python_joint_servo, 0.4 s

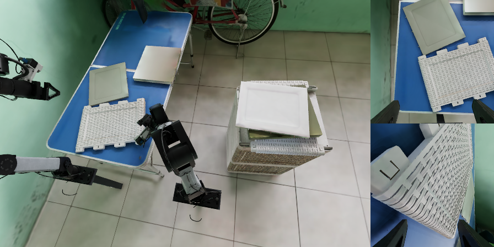R joints 36 105 47 13 -36 -108, 283 14 41, 12 81 -58, 30 52 80, 68. L joints 12 76 98 -84 7 10, 274 348 306, 48 -2 -88, 0 -100 2, 92. Camera -53 -341 864, 42 15 -90, 17 -98 -9
right.servo_j([0.622, 1.841, 0.823, 0.228, -0.622, -1.883])
right.gripper.move(0.068)
left.servo_j([0.206, 1.335, 1.716, -1.464, 0.119, 0.178])
left.gripper.move(0.092)

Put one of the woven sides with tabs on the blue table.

right.servo_j([0.622, 1.788, 0.860, 0.112, -0.596, -1.899])
right.gripper.move(0.069)
